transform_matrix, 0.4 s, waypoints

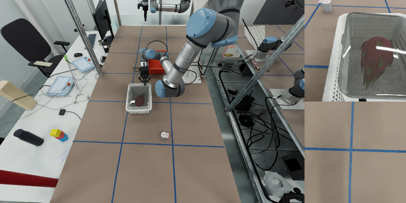R 503 -823 244, 3 -6 -100, -2 -100 6, 87. L 451 273 107, -3 65 -76, 100 5 0, 1. Camera 337 1120 1022, 3 -58 -81, -100 -3 -2
right matrix: 0.999 -0.018 0.033 0.503 -0.016 -0.998 -0.060 -0.823 0.034 0.059 -0.998 0.244; gripper: 0.087
left matrix: -0.038 0.999 -0.032 0.451 0.760 0.050 0.649 0.273 0.649 0.000 -0.761 0.107; gripper: 0.001

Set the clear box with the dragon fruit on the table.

left matrix: 0.056 0.994 0.093 0.460 0.549 -0.109 0.829 0.284 0.834 0.005 -0.551 0.162; gripper: 0.000
